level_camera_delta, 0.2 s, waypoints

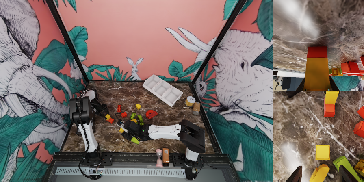R -75 816 287, -57 75 33, 49 -1 87, 58. L -227 837 411, 50 81 -30, 50 1 86, 31. Camera 894, 1 77 63, 100 -1 0

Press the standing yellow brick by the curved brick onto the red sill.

R492492507502502505499 L500500500500500500469
